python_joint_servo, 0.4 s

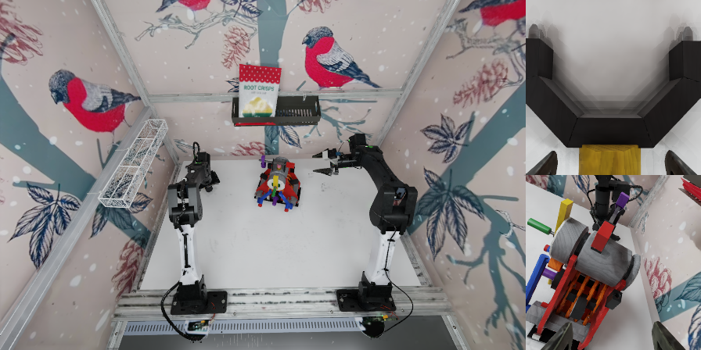R joints -2 123 113 -55 -70 -92, 479 -168 245, 18 94 -30, 90 -3 44, 59. L joints 2 138 111 -42 -9 -24, 548 367 23, 33 18 -92, 49 -87 1, 80. Camera -124 54 897, 64 1 -77, -1 -100 -2
right.servo_j([-0.039, 2.138, 1.965, -0.965, -1.230, -1.609])
right.gripper.move(0.059)
left.servo_j([0.043, 2.413, 1.937, -0.725, -0.152, -0.422])
left.gripper.move(0.080)

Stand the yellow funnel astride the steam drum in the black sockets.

right.gripper.move(0.060)
left.servo_j([0.042, 2.415, 1.944, -0.737, -0.148, -0.414])
left.gripper.move(0.025)
